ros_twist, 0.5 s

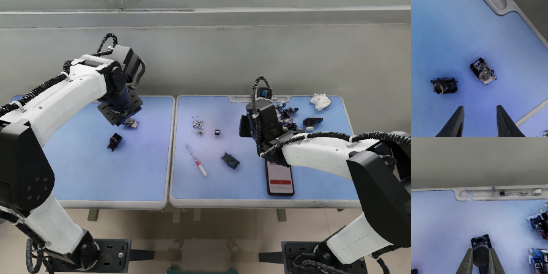R 401 -142 48, 77 6 -64, 1 -100 -9, 18. L 376 247 91, 18 18 -97, 70 -71 0, 36. Camera 2 -1 703, 45 1 -89, 1 -100 0

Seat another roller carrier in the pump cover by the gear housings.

right_twist: {linear: {x: -0.001, y: 0.000, z: -0.006}, angular: {x: -0.01, y: 0.01, z: 0.00}}
right_gripper: {position: 0.004}
left_twist: {linear: {x: 0.000, y: 0.000, z: 0.000}, angular: {x: 0.00, y: 0.00, z: 0.00}}
left_gripper: {position: 0.037}
